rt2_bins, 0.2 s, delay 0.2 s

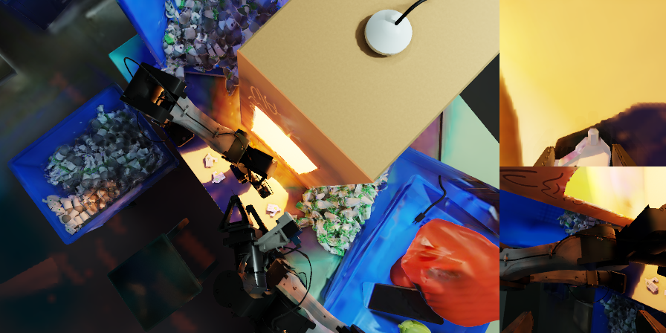R 43 -64 345, 46 81 -38, 12 -48 -87, 79. L 113 -11 14, -3 -33 -94, -100 8 0, 44. Camera 79 -42 974, 4 6 -100, 80 -60 0

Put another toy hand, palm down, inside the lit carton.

0 128 128 128 128 128 128 34 128 128 128 128 128 128 182
